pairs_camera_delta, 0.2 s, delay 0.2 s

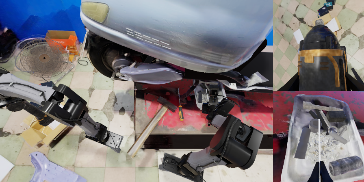R 461 77 833, 27 -31 91, 96 2 -28, 3. L -573 42 614, -50 29 81, 75 -32 58, 65. Camera 812, 0 -51 -86

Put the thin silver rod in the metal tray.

R: position x=+26 y=-21 z=+26 rotation rx=-0.5 ry=+2.1 rz=+0.2 grip=-3 | L: position x=-6 y=-4 z=-3 rotation rx=+0.5 ry=-1.7 rz=+1.0 grip=-41
